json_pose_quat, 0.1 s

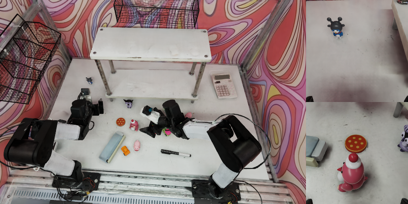R 265 23 70, 19 84 -51, 97 -23 -1, 81. L 373 311 71, 90 13 -41, 11 -99 -6, 86. Camera -122 -44 853, 54 4 -84, 6 -100 0
{"right": {"position": [0.265, 0.023, 0.070], "rotation": [0.314, -0.682, -0.536, -0.386], "gripper": 0.081}, "left": {"position": [0.373, 0.311, 0.071], "rotation": [0.056, -0.839, -0.029, -0.540], "gripper": 0.086}}

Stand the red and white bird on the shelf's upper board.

{"right": {"position": [0.265, 0.028, 0.075], "rotation": [0.321, -0.672, -0.542, -0.389], "gripper": 0.080}}
